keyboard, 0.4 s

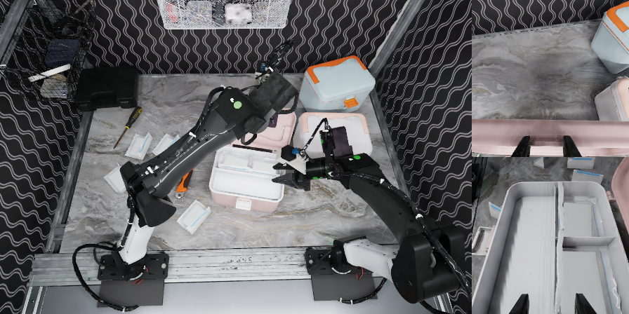R 127 739 329, -84 53 10, 14 3 99, 39. L 65 601 463, 11 69 71, 99 1 -16, 31. Camera 897, 1 89 46, 100 -1 0

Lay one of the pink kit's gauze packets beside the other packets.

R> a13 f8 w3 L> x4
